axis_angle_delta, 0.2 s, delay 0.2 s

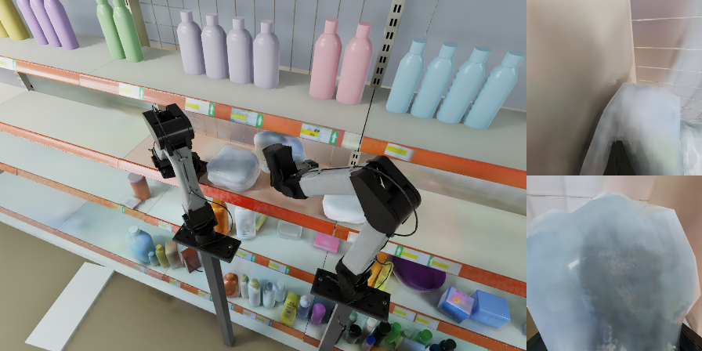R 273 85 167, 86 35 -38, -34 -17 -93, 84. L 285 369 40, 80 -47 -37, 32 -20 93, 0. Camera -435 -141 811, 67 27 -69, 38 -93 0

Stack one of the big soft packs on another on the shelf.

right position: -1.0 0.1 2.2; rotation: 0.68 -0.61 0.41 3.6; gripper: 5.9
left position: 1.1 -5.1 0.4; rotation: -0.54 0.61 -0.58 2.3
